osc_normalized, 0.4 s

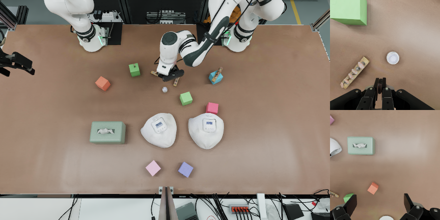R 545 -515 515, -3 4 -100, 4 -100 -4, 89. L 323 16 92, 0 -3 -100, 36 -93 2, 10. Camera 872 2 1065, -32 0 -95, 0 100 0

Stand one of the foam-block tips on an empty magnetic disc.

[0.000, 0.000, 0.000, 0.000, 0.000, 0.000, -0.99, -0.182, -0.186, -0.008, 0.002, 0.001, 0.280, 0.99]
